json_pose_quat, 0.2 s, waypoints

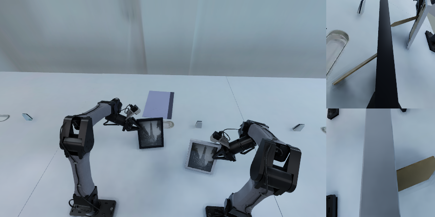R 236 -265 120, -11 73 -68, 91 -19 -36, 14. L 378 139 137, -7 -88 -47, -89 -15 43, 14. Camera -105 -30 828, 68 5 -73, 5 -100 -1
{"right": {"position": [0.236, -0.265, 0.120], "rotation": [0.362, -0.752, -0.522, -0.176], "gripper": 0.014}, "left": {"position": [0.378, 0.139, 0.137], "rotation": [0.453, 0.720, -0.467, 0.242], "gripper": 0.014}}

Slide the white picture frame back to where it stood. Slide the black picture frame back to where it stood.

{"right": {"position": [0.217, -0.259, 0.117], "rotation": [0.392, -0.748, -0.515, -0.147], "gripper": 0.000}, "left": {"position": [0.380, 0.135, 0.130], "rotation": [0.458, 0.716, -0.468, 0.243], "gripper": 0.000}}
